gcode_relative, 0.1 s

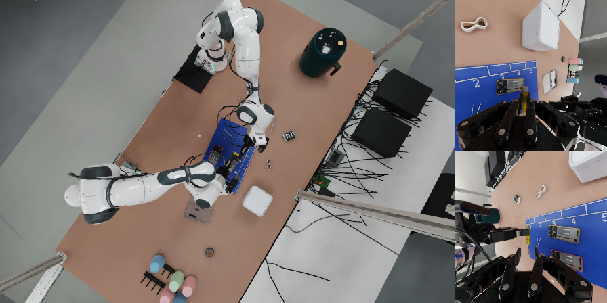R 475 -44 231, -1 71 -71, 1 -71 -71, 36. L 509 16 187, 1 -67 -74, 3 -74 67, 14. Camera 513 -136 1423, -7 10 -99, 84 54 0

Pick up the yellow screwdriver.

T1 G91 G1 X0.0 Y0.0 Z0.0 A0.0 B0.0 C0.0 S36.0
T2 G91 G1 X0.0 Y0.0 Z0.0 A-0.2 B0.1 C0.1 S0.1
